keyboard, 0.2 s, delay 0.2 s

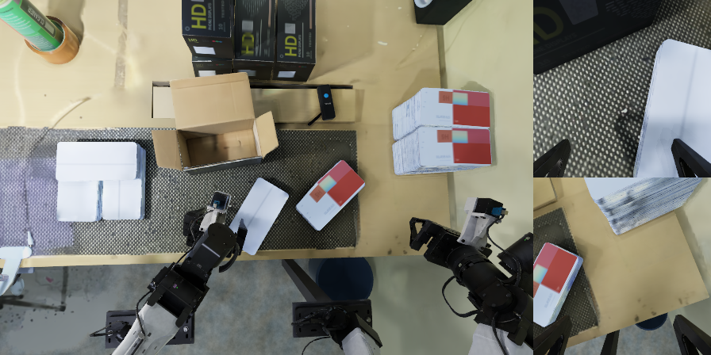R 411 583 -56, 10 89 44, 94 6 -34, 94. L -44 708 -34, 21 83 51, 96 -7 -29, 94. Camera 769, 9 99 9, 100 -9 0

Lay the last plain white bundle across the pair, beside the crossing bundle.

R> d10 r2 s1 L> d9 f3 w1 e1
